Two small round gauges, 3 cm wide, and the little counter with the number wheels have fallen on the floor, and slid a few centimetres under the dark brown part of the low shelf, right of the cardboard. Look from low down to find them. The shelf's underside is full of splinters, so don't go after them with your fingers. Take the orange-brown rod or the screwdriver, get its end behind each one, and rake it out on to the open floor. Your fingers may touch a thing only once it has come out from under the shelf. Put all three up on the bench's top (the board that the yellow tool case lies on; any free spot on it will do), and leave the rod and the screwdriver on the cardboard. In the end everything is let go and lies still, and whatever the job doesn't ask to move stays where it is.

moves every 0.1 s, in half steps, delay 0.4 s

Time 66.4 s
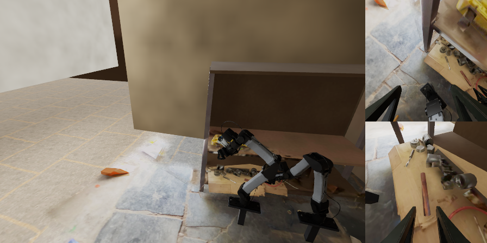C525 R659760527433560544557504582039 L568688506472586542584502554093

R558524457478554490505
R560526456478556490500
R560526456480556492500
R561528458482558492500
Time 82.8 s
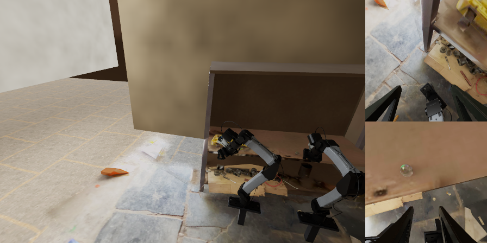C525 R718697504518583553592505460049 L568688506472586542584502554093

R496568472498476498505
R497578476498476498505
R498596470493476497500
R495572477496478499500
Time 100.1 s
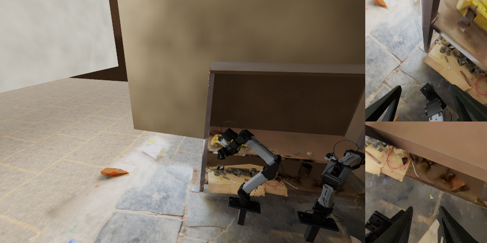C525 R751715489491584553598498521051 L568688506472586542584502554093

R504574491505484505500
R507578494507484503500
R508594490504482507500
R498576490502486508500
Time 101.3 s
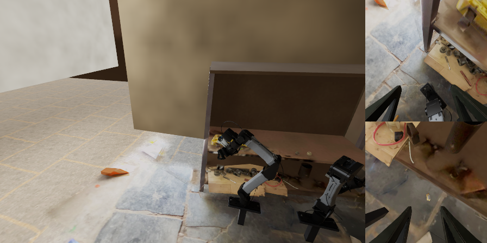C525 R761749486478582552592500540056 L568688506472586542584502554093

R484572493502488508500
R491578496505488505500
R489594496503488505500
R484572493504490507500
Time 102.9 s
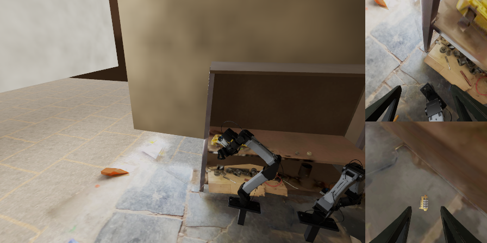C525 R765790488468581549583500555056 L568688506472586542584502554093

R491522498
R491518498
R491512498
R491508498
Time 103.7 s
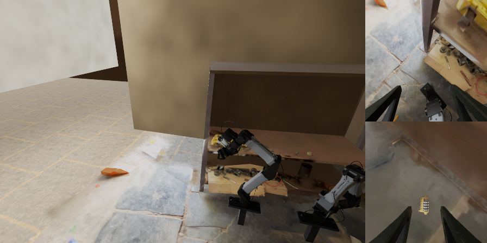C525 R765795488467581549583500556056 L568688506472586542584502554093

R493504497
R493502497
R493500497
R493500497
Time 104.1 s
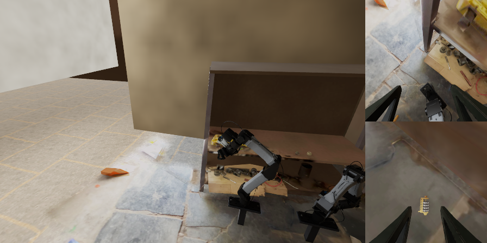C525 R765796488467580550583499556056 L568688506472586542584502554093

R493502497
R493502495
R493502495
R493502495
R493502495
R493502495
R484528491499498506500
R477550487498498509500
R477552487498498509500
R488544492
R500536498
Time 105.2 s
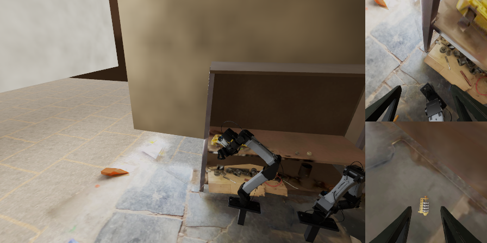C525 R765797488467580550583499556056 L568688506472586542584502554093

R502526498
R497522497
R500522498
R502516500
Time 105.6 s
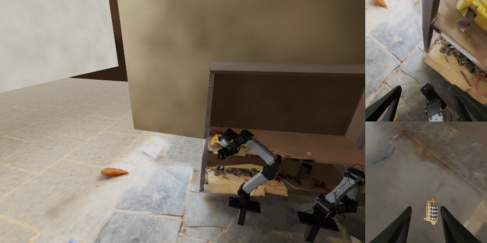C525 R762805486463579549582503557056 L568688506472586542584502554093

R500510498498500500460
R499510494496500501460
R494510491494500501466
R494510491494500501479
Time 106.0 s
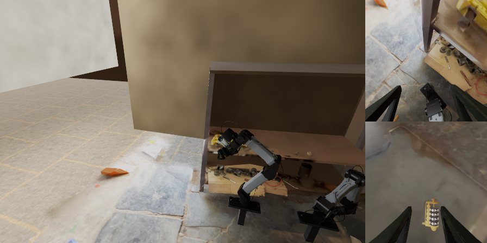C525 R762808487463578550582502557056 L568688506472586542584502554093

R494510489494500501480
R492510490494500501480
R492510490494500501490
R503498495493500497490
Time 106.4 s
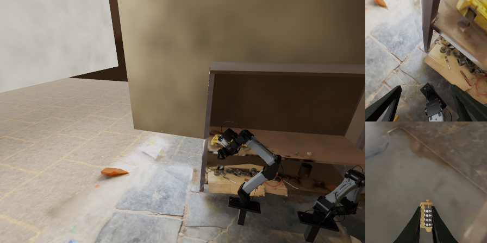C525 R763808487464578551582501557020 L568688506472586542584502554093

R513488503495500495490
R513488501495500495490
R515490503496500493490
R515490503496500493490
R513490501496500493490
R513490501497500495490
R513488501495500495490
R513490501495500495490
R515490503496500493490
R515490503496500493490
R513490501496500493490
R513488501497500495490
R513488501495500495490
R513490501497500495490
R515490503496500493490
R515460503496500493490
R513432501497500495490
R518396500497504495490
R517380494495508497490
R516370490496514499490
R519364486496518499490
R517362482496522499490
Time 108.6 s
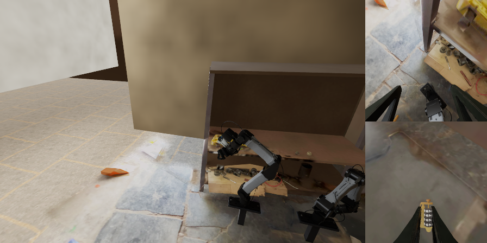C525 R764803488465578551582500557020 L568688506472586542584502554093

R519362484496522499490
R519362486497522497490
R524358489499522494490
R521354491498524492490
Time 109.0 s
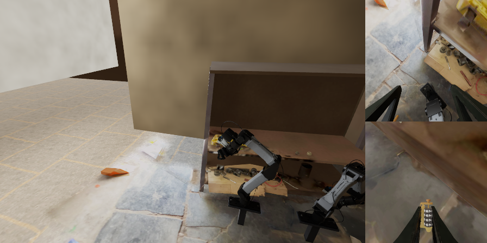C525 R767781487467578553585501552020 L568688506472586542584502554093

R519354492500524492490
R514354497500526492490
R511354502501526494490
R504352511501526494490
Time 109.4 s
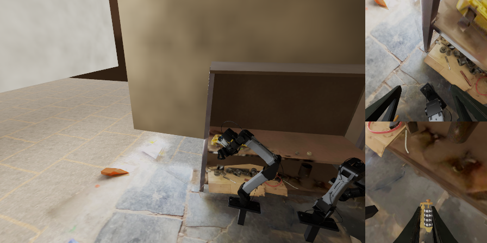C525 R769759484472579555590502543021 L568688506472586542584502554093

R502352518501526494490
R496354528499524494490
R489356535499524496490
R484360542499524496490
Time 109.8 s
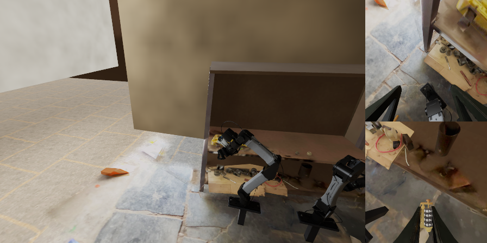C525 R770736484480580557594500533021 L568688506472586542584502554093

R483364545498526498490
R485382565498526500490
R489400584498526502490
R494442587496522509490
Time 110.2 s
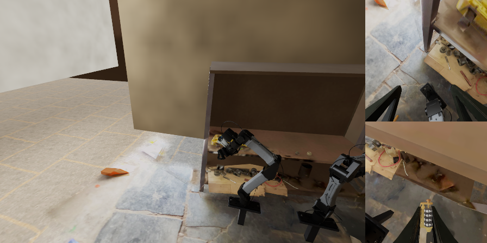C525 R771713489489579560597496523021 L568688506472586542584502554093

R500476584493522514490
R504492577491520514490
R505492552493516508490
R504496548497516503490
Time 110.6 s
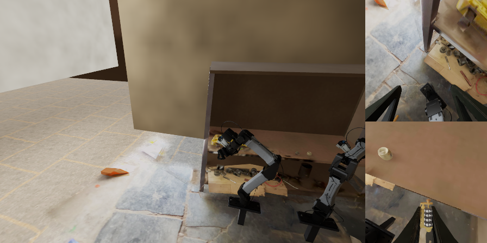C525 R769692501497578563598492516021 L568688506472586542584502554093

R504496548498516498490
R501498543498512498490
R496510517497512497490
R493518497499512494490
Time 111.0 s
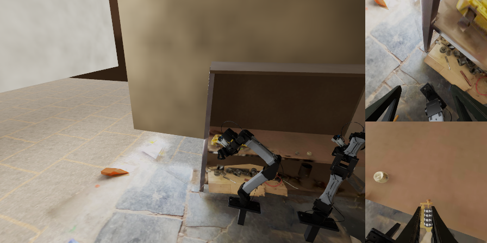C525 R770691514495579561599499510020 L568688506472586542584502554093

R485520487495508497490
R480510484495506495490
R483500487498506492490
R485498489499504494524
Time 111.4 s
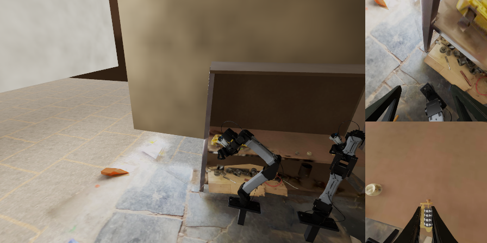C525 R771692520498578562600497506020 L568688506472586542584502554093

R485496489499504496524
R488494492499504496518
R488494492
R488492492
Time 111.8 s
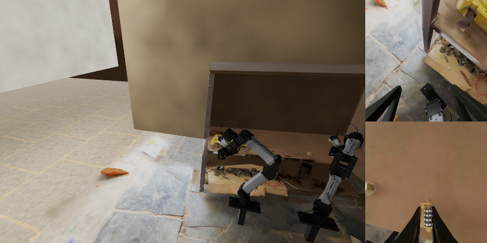C525 R770696519500579561600496504023 L568688506472586542584502554093

R488494492
R491498496498502498500
R496504501498500500500
R501510506498498502500
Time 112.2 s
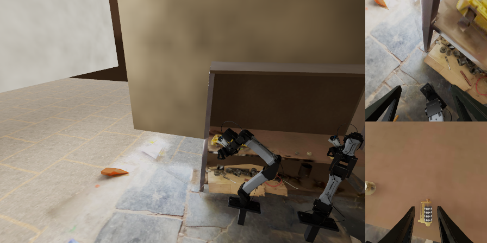C525 R770696519501579562600496504043 L568688506472586542584502554093

R502514508497498505500
R504518511497496507500
R505518513497496507500
R502508510499496504500
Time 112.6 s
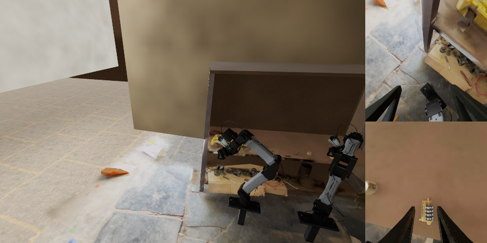C525 R770696518501579562600496503043 L568688506472586542584502554093

R500498508
R497492507
R497492505
R499494504
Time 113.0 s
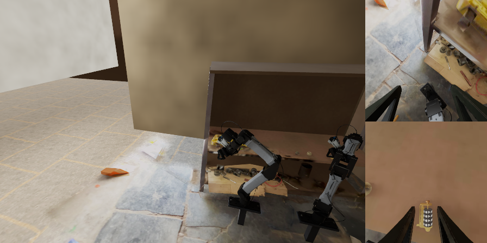C525 R770699519499580560600499503043 L568688506472586542584502554093

R499494504
R497496505
R497496505
R497496505
R498496502
R498496502
R497496505
R497496505
R497496505
R497474503
R497450503
R498434490
R495434477
R493452469
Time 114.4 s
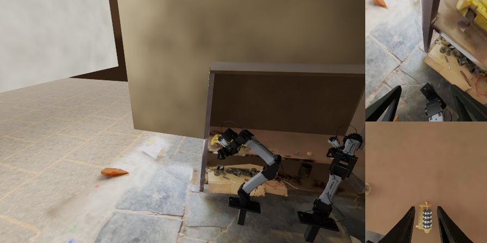C525 R770699520498580560600499504043 L568688506472586542584502554093

R499468467
R500478469
R497476474
R495474477505498497500
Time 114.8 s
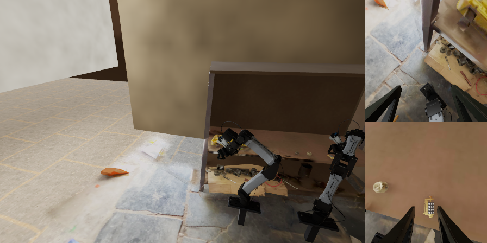C525 R768689517497580559600500505043 L568688506472586542584502554093

R493474479505498497500
R491472477505498495500
R489470478505498495500
R489468478505498495500
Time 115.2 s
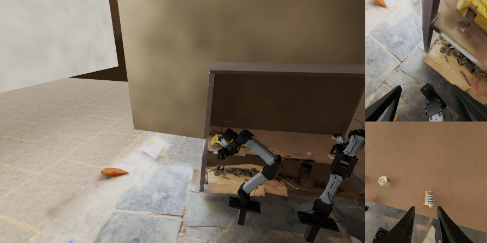C525 R769688513496581559600501504043 L568688506472586542584502554093

R490470482507498494500
R493472487507498494500
R492476491505498495500
R492480493505498495500
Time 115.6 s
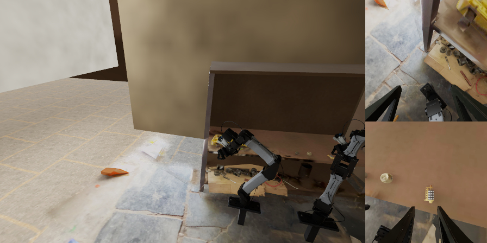C525 R768687510496581558600502504043 L568688506472586542584502554093

R492480493
R492482493
R492482493
R492482493
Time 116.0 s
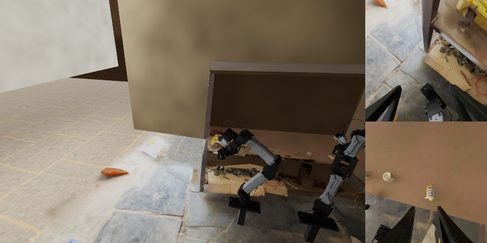C525 R768686509496581559600501505043 L568688506472586542584502554093

R494482493
R494482493
R494482493
R494482493
R494482493
R494482493
R493484495
R495484495
R495486495
R495486495
R495486495
R495486495
R495486495
R495486495
R495488497
R497492497
R500496498
hold
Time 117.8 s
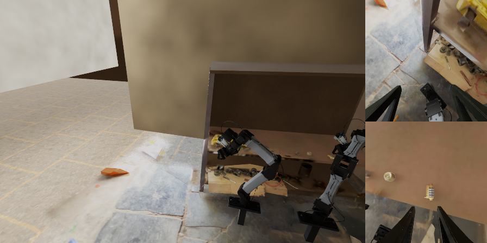C525 R768685509497580560600500505043 L568688506472586542584502554093

hold
hold
hold
hold
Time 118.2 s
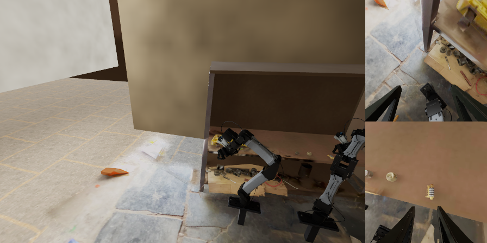C525 R767683508498579561600499506043 L568688506472586542584502554093

hold
hold
hold
R500504502
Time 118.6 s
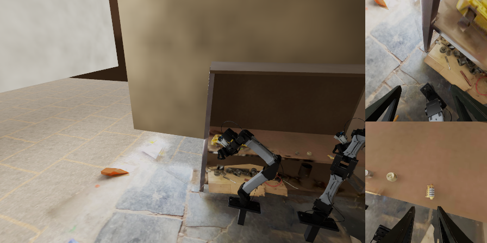C525 R767683508498579561600499506043 L568688506472586542584502554093

hold
hold
hold
hold
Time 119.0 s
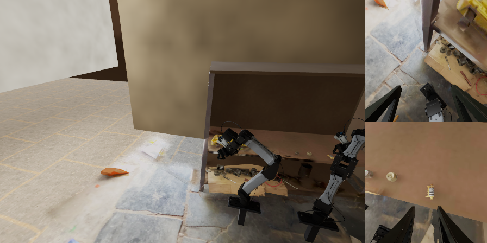C525 R767683508498579561600499506043 L568688506472586542584502554093

hold
hold
hold
hold
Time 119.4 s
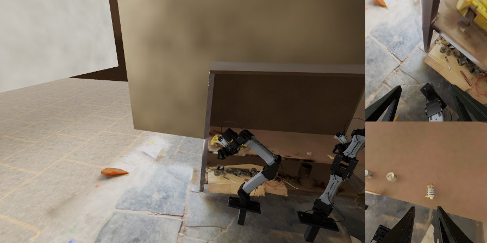C525 R767683508498579561600499506043 L568688506472586542584502554093

done
